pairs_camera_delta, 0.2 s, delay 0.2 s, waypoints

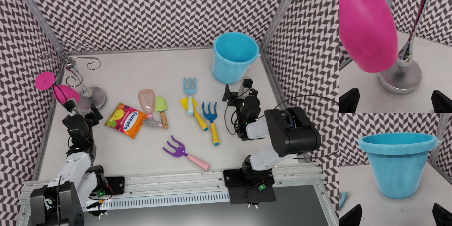R 306 -118 918, 2 -81 59, 100 3 0, 93. L -370 -13 867, -35 -64 68, 91 -41 8, 93. Camera 874, -1 -48 -88

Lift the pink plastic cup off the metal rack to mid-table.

L: position x=-19 y=-6 z=-9 rotation rx=+4.5 ry=-2.7 rz=-5.3
